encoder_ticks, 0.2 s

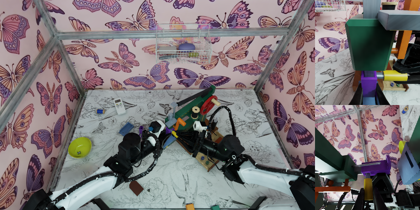R joints 37 78 26 58 -29 104, 251 -4 257, 39 92 10, -14 17 -97, 12. L joints -40 64 29 26 11 2, 273 41 237, 63 -76 -15, -77 -64 1, 18. Camera -108 70 880, 64 1 -77, 0 -100 -2
2470,2931,2342,2713,1713,3235,12,1597,2780,2382,2342,2170,2071,18

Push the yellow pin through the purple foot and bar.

2473,2955,2357,2726,1717,3235,0,1597,2780,2382,2342,2170,2071,3
